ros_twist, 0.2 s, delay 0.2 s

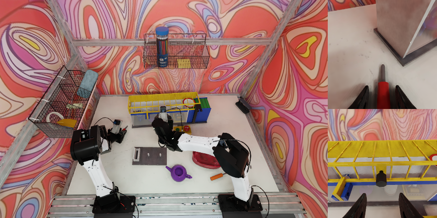R 412 69 193, 97 6 -25, 6 -100 0, 45. L 424 334 13, 78 -39 -48, -44 -90 1, 40. Camera -118 65 891, 64 -1 -77, -1 -100 0

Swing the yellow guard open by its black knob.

right_twist: {linear: {x: -0.001, y: 0.001, z: -0.002}, angular: {x: 0.00, y: 0.01, z: 0.01}}
right_gripper: {position: 0.046}
left_twist: {linear: {x: 0.000, y: 0.000, z: 0.000}, angular: {x: 0.00, y: 0.00, z: 0.00}}
left_gripper: {position: 0.041}
